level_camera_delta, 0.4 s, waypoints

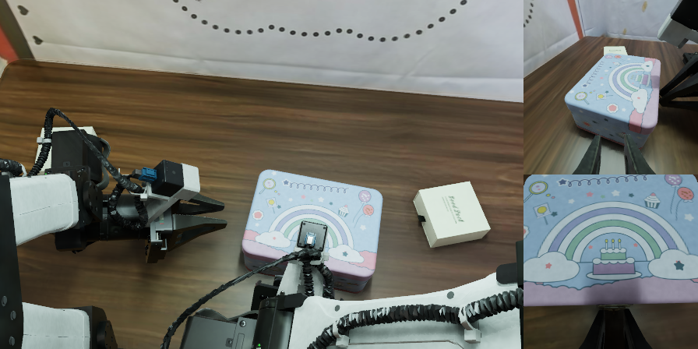R 51 655 204, 16 71 68, 97 -1 -23, 17. L -59 615 284, 95 27 14, 15 0 -99, 21. Camera 708, 0 87 49, 100 0 0

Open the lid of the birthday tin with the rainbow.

R492494489454497509497 L500500500500500500501
